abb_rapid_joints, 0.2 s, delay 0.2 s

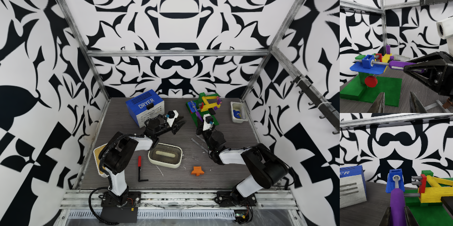R joints 29 92 27 68 13 -1, 390 -130 205, 96 28 6, 28 -96 0, 20. L joints -32 106 49 62 33 -3, 375 -29 212, 44 -90 6, -90 -44 0, 34. Camera -115 53 894, 62 -1 -78, 0 -100 0
T_ROB_R: MoveAbsJ [28.9,91.8,27.2,67.6,12.5,-1.0], vmax, fine, tool0;
T_ROB_R: g_MoveTo 19.8;
T_ROB_L: MoveAbsJ [-31.7,106.4,48.9,62.4,32.9,-2.8], vmax, fine, tool0;
T_ROB_L: g_MoveTo 33.7;

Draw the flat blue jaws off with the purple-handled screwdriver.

T_ROB_R: MoveAbsJ [31.2,76.1,16.3,57.2,16.1,-1.1], vmax, fine, tool0;
T_ROB_R: g_MoveTo 0.0;
T_ROB_L: g_MoveTo 34.1;
